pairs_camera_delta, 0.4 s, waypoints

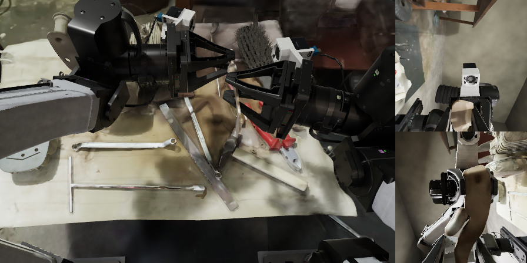R 50 -60 387, -96 -25 13, -2 51 86, 36. L 44 -109 434, 100 -3 6, 4 -47 -88, 25. Camera 569, 2 -44 -90

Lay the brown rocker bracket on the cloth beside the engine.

R: position x=+21 y=+5 z=+1 rotation rx=-1.6 ry=+0.3 rz=+0.8 grip=+1 | L: position x=-13 y=-5 z=-1 rotation rx=+2.1 ry=-0.9 rz=-1.1 grip=-25
